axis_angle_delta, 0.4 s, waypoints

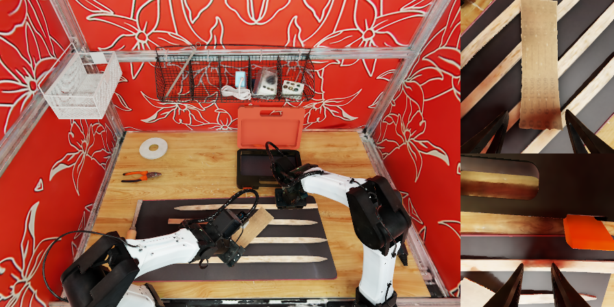R 348 -132 20, 18 -2 -98, 0 -100 2, 38. L 198 76 34, 31 -32 -90, -71 -70 0, 82. Camera -124 69 875, 65 0 -76, -1 -100 -1

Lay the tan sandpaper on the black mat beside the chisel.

right position: -0.3 -0.2 -1.0; rotation: -0.23 -0.13 -0.96 0.6; gripper: 3.7
left position: -0.3 -0.5 -0.5; rotation: 0.08 -0.95 -0.31 1.8; gripper: 7.8
